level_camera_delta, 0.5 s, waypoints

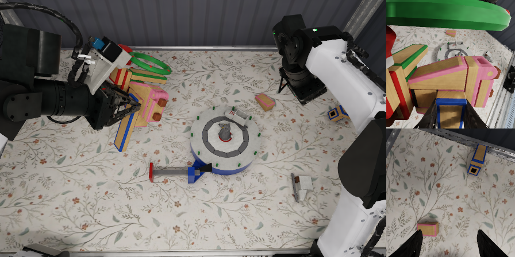R 315 550 439, 48 83 27, 40 7 -91, 67. L -118 423 295, 71 61 37, 61 -25 -76, 31. Camera 709, 1 87 49, 100 -2 0

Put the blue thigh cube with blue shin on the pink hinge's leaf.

R563529506489516512499 L493503497502497503469
